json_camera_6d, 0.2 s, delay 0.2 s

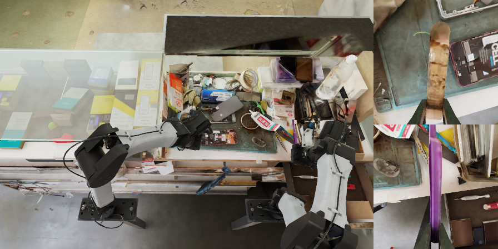R 406 117 827, 4 17 98, 99 14 -7, 10. L 16 69 917, 15 16 98, 97 16 -18, 21. Camera 887, 1 -47 -88
{"right": {"position": [0.406, 0.117, 0.827], "rotation": [0.151, -0.975, 0.161, 0.988, 0.142, -0.067], "gripper": 0.010}, "left": {"position": [0.016, 0.069, 0.917], "rotation": [0.189, -0.973, 0.129, 0.970, 0.165, -0.180], "gripper": 0.021}}

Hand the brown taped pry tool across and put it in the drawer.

{"right": {"position": [0.454, 0.166, 0.784], "rotation": [0.699, -0.715, 0.010, 0.675, 0.655, -0.340], "gripper": 0.000}, "left": {"position": [0.089, 0.043, 0.860], "rotation": [0.033, -0.982, 0.188, 0.772, -0.095, -0.629], "gripper": 0.010}}
